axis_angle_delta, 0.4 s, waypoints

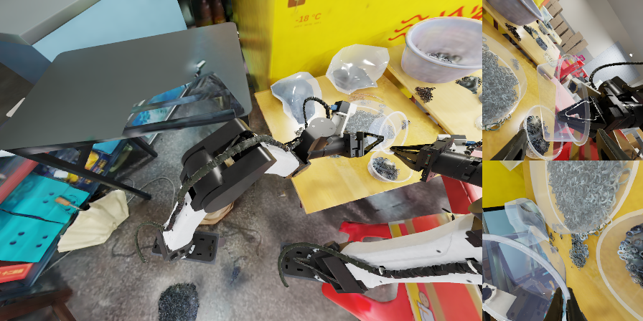R 317 -405 110, 66 52 -55, -46 -29 -84, 6. L 332 -318 143, 29 -96 -3, -61 -21 76, 65. Camera 44 -36 548, 43 15 -89, 12 -99 -11

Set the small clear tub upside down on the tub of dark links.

right rotation: -0.66 -0.51 0.55 0.1; gripper: 0.4
left position: -0.1 -0.7 -0.2; rotation: 0.59 -0.80 -0.13 1.0; gripper: 6.6
